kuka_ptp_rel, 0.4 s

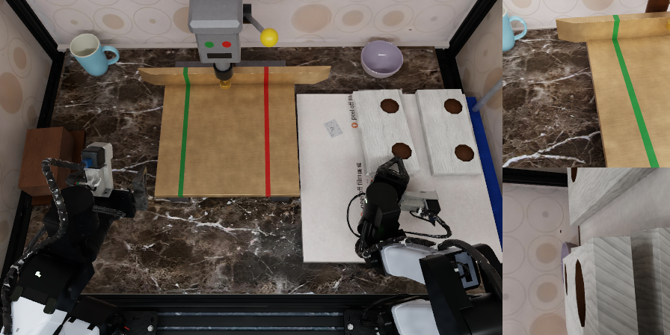R joints 15 86 14 53 40 97, 340 -331 110, 85 -45 -27, -28 3 -96, 45. L joints -18 41 37 -22 -11 -5, 280 247 248, 90 -9 -42, -10 -100 0, 91. Camera -6 -15 942, 39 1 -92, 0 -100 -1

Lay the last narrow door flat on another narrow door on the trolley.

R: PTP_REL {A1 -1.80, A2 2.39, A3 0.91, A4 -1.03, A5 -2.63, A6 3.67}
R: GRIP(73.4)
L: GRIP(92.4)
